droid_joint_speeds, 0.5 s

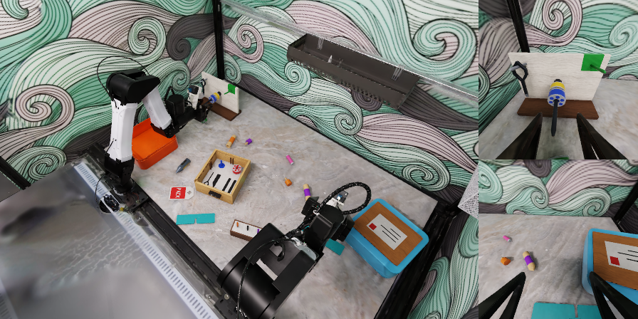R joints -1 84 22 38 -9 -1, 381 -288 114, 91 13 -39, 13 -99 -4, 95. L joints 12 120 37 74 3 1, 473 389 88, 98 14 -16, 14 -99 0, 52. Camera -96 -360 821, 46 44 -77, 69 -72 0

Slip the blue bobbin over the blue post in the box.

[0.00, 0.00, 0.00, 0.00, 0.00, 0.00, 0.00, 0.05, 0.10, 0.22, -0.11, 0.12, 0.02, 0.43]
